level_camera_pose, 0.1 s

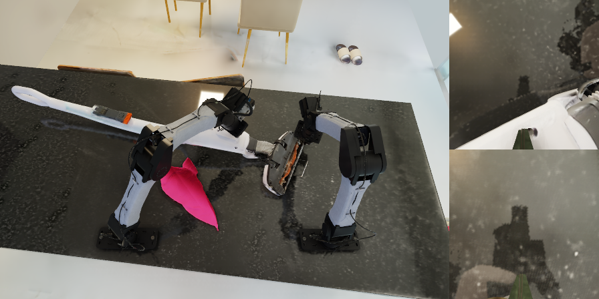R 355 956 611, 18 93 32, 91 -3 -42, 0. L 66 882 602, 33 88 34, 72 0 -69, 0. Camera 989, 1 87 50, 100 -1 0
R589739403518593532591497458000 L516720400533588534572500431000

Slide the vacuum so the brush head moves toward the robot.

R590739397518593531589498454000 L515727399529591530572500431000
